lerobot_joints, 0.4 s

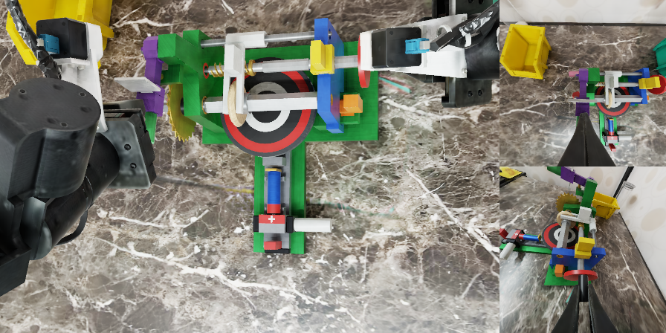R joints 2 124 97 -47 -59 -86, 452 -142 120, 11 86 -50, 97 1 23, 13. L joints -37 102 95 -55 -19 -31, 386 95 203, 57 0 -82, 0 -100 0, 0. Camera 299 -189 692, 7 32 -95, 3 -95 -32
{"right_j1.pos": 2.2, "right_j2.pos": 124.3, "right_j3.pos": 97.4, "right_j4.pos": -46.7, "right_j5.pos": -59.0, "right_j6.pos": -86.1, "right_grip.pos": 14, "left_j1.pos": -36.7, "left_j2.pos": 101.8, "left_j3.pos": 95.1, "left_j4.pos": -54.8, "left_j5.pos": -18.5, "left_j6.pos": -31.1, "left_grip.pos": 0}

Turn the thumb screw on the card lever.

{"right_j1.pos": 2.2, "right_j2.pos": 127.0, "right_j3.pos": 101.0, "right_j4.pos": -46.7, "right_j5.pos": -59.6, "right_j6.pos": -86.8, "right_grip.pos": 0, "left_j1.pos": -36.7, "left_j2.pos": 101.8, "left_j3.pos": 95.1, "left_j4.pos": -54.8, "left_j5.pos": -18.5, "left_j6.pos": -31.1, "left_grip.pos": 0}
